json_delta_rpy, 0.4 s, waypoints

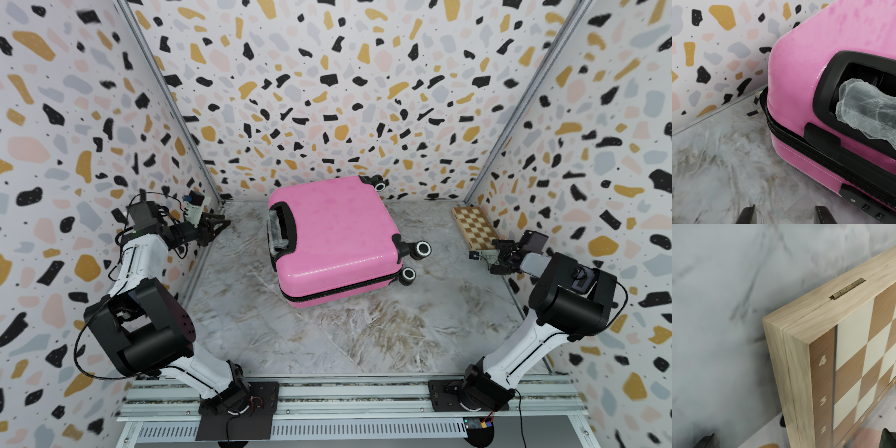R 431 -552 38, 64 -16 -75, 75 -6 66, 78. L 427 395 243, 71 -60 -36, -64 -77 2, 28. Camera -58 62 802, 64 -2 -77, -1 -100 1

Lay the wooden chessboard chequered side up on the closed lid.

{"right": {"position": {"x": 22.3, "y": -36.3, "z": 21.4}, "rotation": {"roll": -6.6, "pitch": -4.6, "yaw": -2.5}, "grip": 0.83}, "left": {"position": {"x": -0.5, "y": 0.0, "z": 0.6}, "rotation": {"roll": -0.4, "pitch": 0.2, "yaw": -0.3}, "grip": 0.30}}
